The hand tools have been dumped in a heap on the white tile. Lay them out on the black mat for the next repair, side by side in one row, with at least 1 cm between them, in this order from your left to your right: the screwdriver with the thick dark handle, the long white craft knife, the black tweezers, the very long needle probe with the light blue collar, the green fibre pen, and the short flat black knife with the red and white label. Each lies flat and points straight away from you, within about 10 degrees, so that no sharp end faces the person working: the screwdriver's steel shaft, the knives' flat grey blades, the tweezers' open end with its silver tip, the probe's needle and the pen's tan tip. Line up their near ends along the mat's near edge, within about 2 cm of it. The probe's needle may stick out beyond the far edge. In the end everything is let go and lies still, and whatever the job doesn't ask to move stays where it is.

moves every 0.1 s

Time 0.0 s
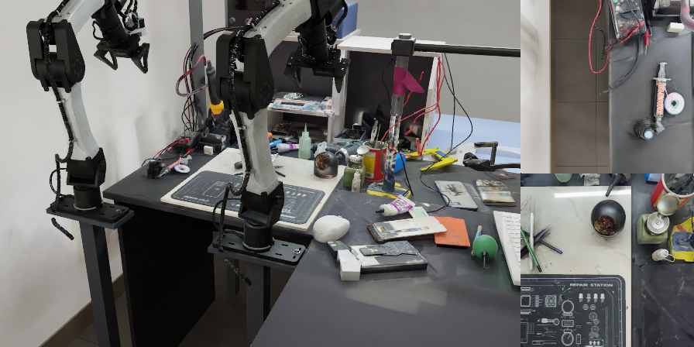C524 R535583557517587546593501463094 L410584610518588543593500462094

R497513504498499500460
R493526508497498500460
R488534516494495500463
R484529523494494498482
R485523528494494496491
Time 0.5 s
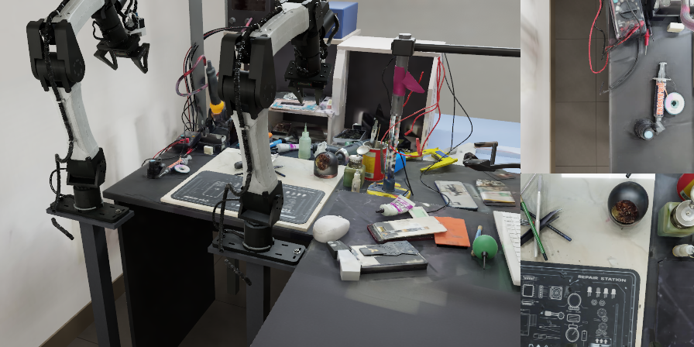C524 R530592560511591541595502470038 L410584610518588543593500462094

R493518521495498497500
R493521521493498498500
R490521522492497498500
R484525528490494498500
R489518522492496498500
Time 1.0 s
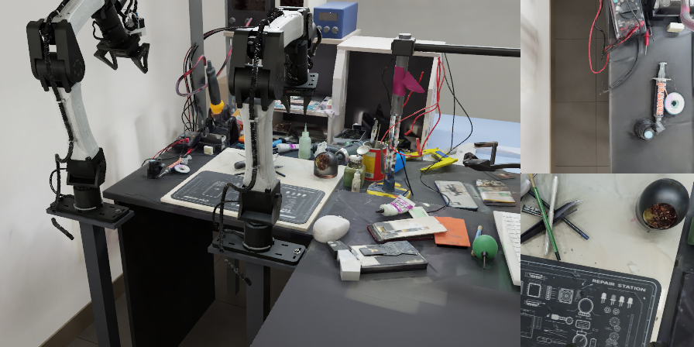C524 R522603571506595530598500481037 L410584610518588543593500462094

R490515523493497497500
R489511525494496497500
R483513531493493498500
R488511523494496498500
R488513521493496498500
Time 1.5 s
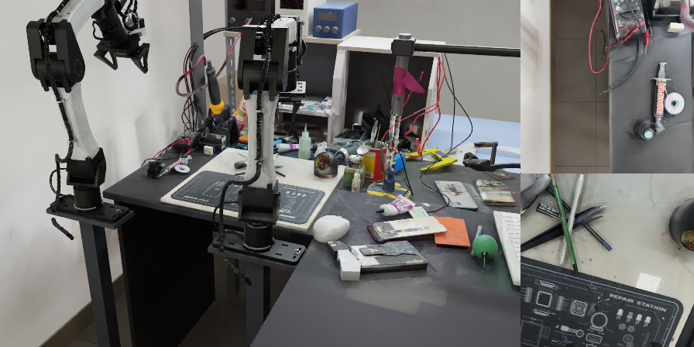C524 R516611581503598521600499491037 L410584610518588543593500462094

R487514521492495499500
R482518526490492499500
R486517516490494499500
R486519511490494500500
R488517508491495500500
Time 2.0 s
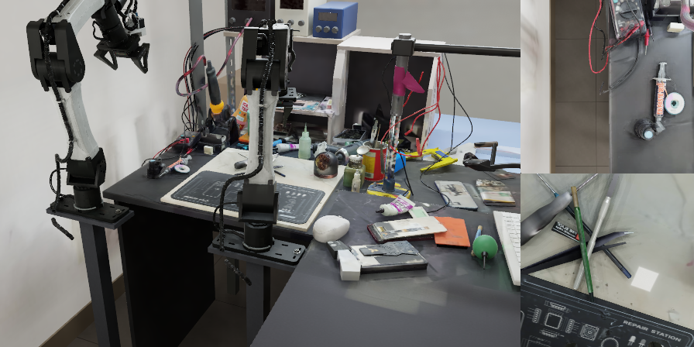C524 R511617591501599515600499498037 L410584610518588543593500462094

R487517510491494500500
R486518508491494501500
R488515503491494501500
R491512499492495501500
R492510497494496500500
